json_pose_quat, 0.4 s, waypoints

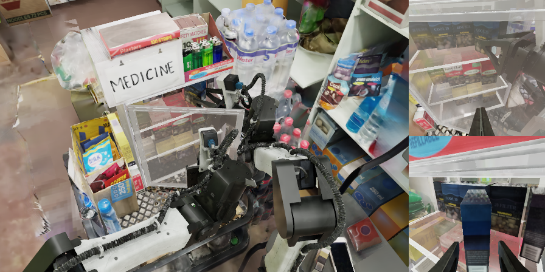R 454 -188 281, 79 61 10, 61 -79 -1, 46. L 301 -140 259, 98 -9 -18, -10 -99 -2, 0. Camera -127 -4 855, 60 -20 -77, -30 -95 1
{"right": {"position": [0.454, -0.188, 0.281], "rotation": [0.245, -0.636, -0.213, -0.700], "gripper": 0.046}, "left": {"position": [0.301, -0.140, 0.259], "rotation": [0.022, 0.768, -0.046, 0.638], "gripper": 0.000}}

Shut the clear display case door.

{"right": {"position": [0.353, -0.323, 0.300], "rotation": [0.232, -0.641, -0.204, -0.702]}, "left": {"rotation": [0.022, 0.768, -0.045, 0.639]}}
